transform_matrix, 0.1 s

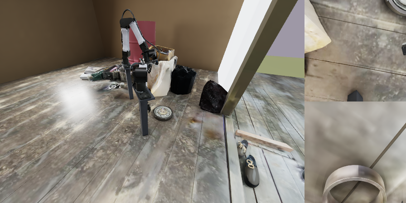R 84 -65 29, -1 -1 -100, 97 -26 0, 75. L 221 159 399, 17 -12 -98, -58 -81 0, 40. Camera -146 -899 789, 29 76 -58, 94 -35 0
right matrix: 0.262 0.965 -0.006 0.084 0.965 -0.262 -0.010 -0.065 -0.011 -0.003 -1.000 0.029; gripper: 0.075
left matrix: 0.796 -0.581 0.167 0.221 -0.568 -0.814 -0.122 0.159 0.207 0.002 -0.978 0.399; gripper: 0.040

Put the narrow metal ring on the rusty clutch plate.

right matrix: 0.268 0.964 -0.004 0.086 0.964 -0.268 -0.004 -0.059 -0.005 -0.003 -1.000 0.021
left matrix: 0.797 -0.581 0.167 0.221 -0.568 -0.814 -0.121 0.159 0.206 0.002 -0.978 0.399
